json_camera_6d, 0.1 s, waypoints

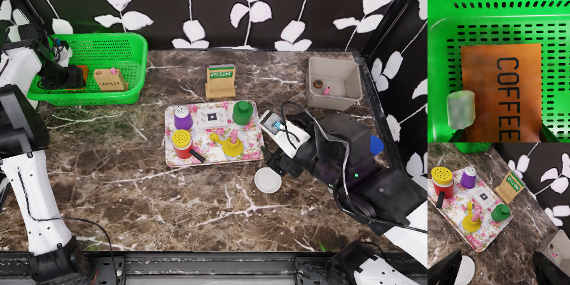R 141 -18 571, -38 -40 83, 63 -77 -8, 80. L -468 -193 872, -3 9 100, 100 -4 3, 62. Camera 719, 1 -45 -89
{"right": {"position": [0.141, -0.018, 0.571], "rotation": [-0.676, -0.493, -0.547, 0.628, -0.774, -0.079], "gripper": 0.080}, "left": {"position": [-0.468, -0.193, 0.872], "rotation": [-0.043, -0.995, 0.088, 0.999, -0.040, 0.032], "gripper": 0.062}}

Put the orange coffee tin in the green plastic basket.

{"right": {"position": [0.179, -0.011, 0.581], "rotation": [-0.641, -0.601, -0.478, 0.686, -0.727, -0.005], "gripper": 0.081}, "left": {"position": [-0.468, -0.192, 0.875], "rotation": [-0.044, -0.995, 0.089, 0.998, -0.041, 0.039], "gripper": 0.053}}
